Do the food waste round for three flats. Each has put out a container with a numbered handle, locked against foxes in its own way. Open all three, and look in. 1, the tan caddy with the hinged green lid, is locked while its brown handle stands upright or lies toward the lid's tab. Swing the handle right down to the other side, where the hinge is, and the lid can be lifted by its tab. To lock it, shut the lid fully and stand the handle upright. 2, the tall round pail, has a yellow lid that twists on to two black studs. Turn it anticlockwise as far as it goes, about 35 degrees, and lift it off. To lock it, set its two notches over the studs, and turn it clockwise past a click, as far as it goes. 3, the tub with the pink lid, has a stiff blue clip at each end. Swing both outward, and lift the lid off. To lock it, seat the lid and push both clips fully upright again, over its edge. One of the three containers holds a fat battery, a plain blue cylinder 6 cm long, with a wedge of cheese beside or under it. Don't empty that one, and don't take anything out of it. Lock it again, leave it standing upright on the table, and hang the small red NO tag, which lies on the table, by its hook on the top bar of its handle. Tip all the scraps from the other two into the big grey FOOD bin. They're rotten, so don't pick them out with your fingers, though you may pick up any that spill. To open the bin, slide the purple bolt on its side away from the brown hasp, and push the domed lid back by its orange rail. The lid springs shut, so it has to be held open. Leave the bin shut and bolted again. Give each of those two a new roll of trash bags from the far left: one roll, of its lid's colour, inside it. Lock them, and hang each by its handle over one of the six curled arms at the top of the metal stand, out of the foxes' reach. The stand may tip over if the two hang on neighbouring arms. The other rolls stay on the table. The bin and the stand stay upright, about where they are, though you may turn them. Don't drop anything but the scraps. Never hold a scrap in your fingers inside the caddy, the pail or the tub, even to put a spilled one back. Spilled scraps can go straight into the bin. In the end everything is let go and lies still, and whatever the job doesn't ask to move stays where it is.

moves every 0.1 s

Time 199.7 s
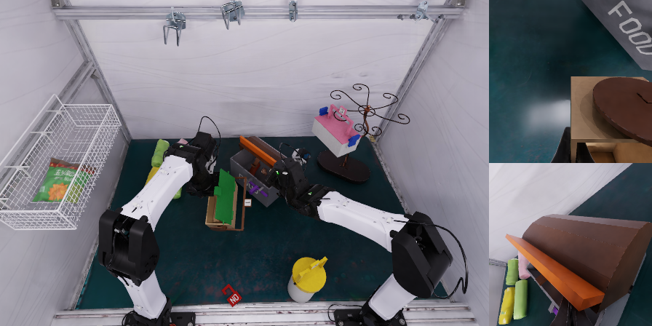C549 R526673390483549586578560481000 L473681370515597519599486491003

R492499483502501503500 L502521468488494503497
R489499482503501503500 L505524469488493504497
R487499482503502504500 L505530466486493506497
R485503481504501504500 L507535466485493508497
R483507482504501504500 L508539470485493509497
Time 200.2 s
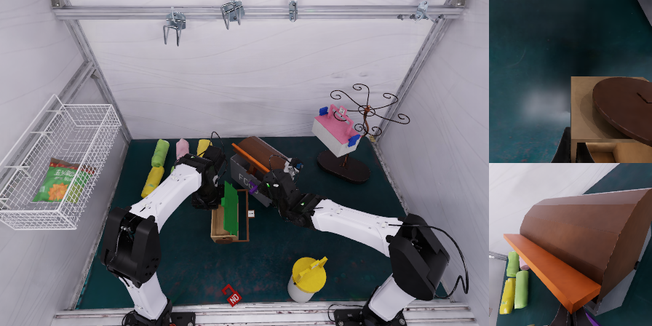C549 R520677383482549585578560482000 L475691364508599512600492500003

R488505487503501504500 L506533475486495508497
R490509488502501502500 L506533475485499508497
R492514488501501501500 L506528474485502507497
R495510491 L504520475487503506497
R499507487 L501515475488502504497
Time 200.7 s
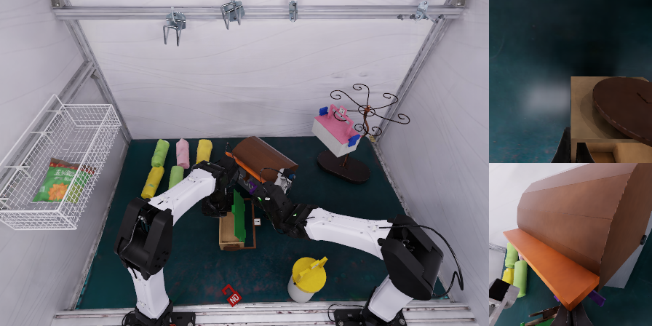C549 R515682377481550585578560483000 L480700362503600507600497502003

R503502484501502500500 L496509477489501503497
R505499482501503500500 L495507478489501503497
R503492481501501502500 L495506478489501503497
R502487482502499503500 L495506478489501503497
R503485485502499503500 L494506479489501503497
